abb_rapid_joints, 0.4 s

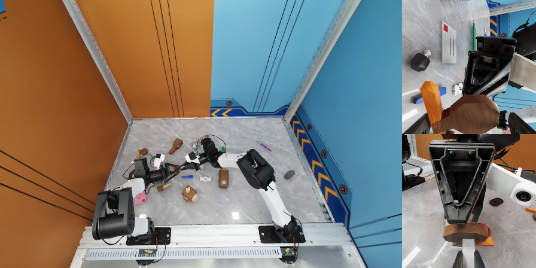R joints 40 135 86 25 -69 -34, 306 161 85, -35 92 -16, 91 38 16, 12. L joints 8 82 27 4 66 -31, 282 190 93, 38 -87 -32, -3 -36 93, 80. Camera -113 53 892, 63 0 -78, -1 -100 -2
T_ROB_R: MoveAbsJ [40.2,135.2,85.7,24.9,-68.6,-33.6], vmax, fine, tool0;
T_ROB_R: g_MoveTo 11.6;
T_ROB_L: MoveAbsJ [8.0,82.0,27.0,3.6,65.6,-31.2], vmax, fine, tool0;
T_ROB_L: g_MoveTo 80.0;

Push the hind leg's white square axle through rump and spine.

T_ROB_R: g_MoveTo 0.0;
T_ROB_L: MoveAbsJ [6.3,83.1,26.9,8.9,61.9,-35.3], vmax, fine, tool0;
T_ROB_L: g_MoveTo 80.5;
